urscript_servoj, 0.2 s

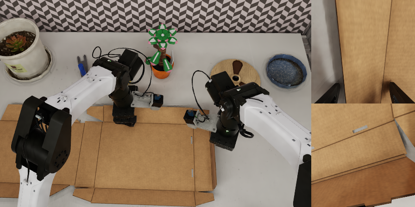R joints 22 100 72 -62 0 -46, 288 -187 69, -1 0 -100, 93 -37 -1, 0. L joints -26 131 104 -59 8 64, 394 79 16, -2 -16 -99, -100 2 2, 72. Camera -1 -5 851, 46 1 -89, 1 -100 0
servoj([0.3867, 1.7419, 1.2548, -1.0775, -0.0019, -0.8035]) # right
rq_move(255) # right
servoj([-0.4615, 2.2807, 1.8123, -1.0365, 0.1452, 1.1183]) # left
rq_move(57) # left

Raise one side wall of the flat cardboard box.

servoj([0.3648, 1.7541, 1.3889, -1.2043, 0.0120, -0.8181]) # right
servoj([-0.4645, 2.2886, 1.7725, -0.9849, 0.1408, 1.1240]) # left
rq_move(59) # left
